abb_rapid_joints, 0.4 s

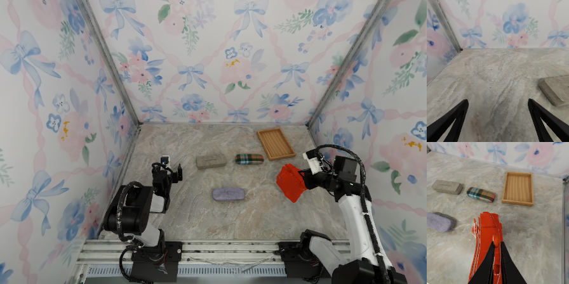R joints -18 54 48 -45 -28 -28, 270 -308 183, 67 28 -68, 36 -93 -3, 9. L joints -3 90 14 58 -5 1, 367 298 71, 95 3 -31, 2 -100 -2, 93. Camera -126 88 875, 63 -1 -77, 0 -100 2
T_ROB_R: MoveAbsJ [-17.9,53.8,47.8,-44.5,-28.3,-28.1], vmax, fine, tool0;
T_ROB_R: g_MoveTo 8.7;
T_ROB_L: MoveAbsJ [-2.6,89.7,13.7,58.0,-5.1,1.4], vmax, fine, tool0;
T_ROB_L: g_MoveTo 92.6;

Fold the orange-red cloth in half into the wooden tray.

T_ROB_R: MoveAbsJ [-18.0,53.2,49.0,-43.2,-28.4,-27.5], vmax, fine, tool0;
T_ROB_R: g_MoveTo 0.6;
